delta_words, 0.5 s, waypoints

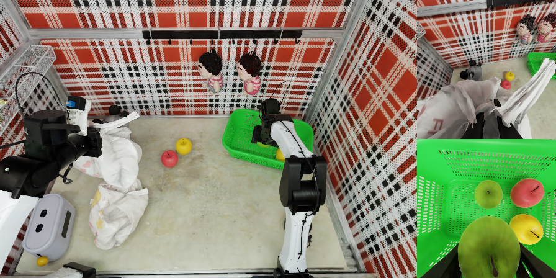R 238 774 638, 10 89 45, 97 1 -23, 63. L -309 507 446, 11 49 87, 99 1 -13, 16. Camera 889, 0 77 64, 100 0 0

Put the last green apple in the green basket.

R right 16 down 48 away 6 tipaway 1 cw 3 tipright 1 close 11 L tipaway 0 close 16
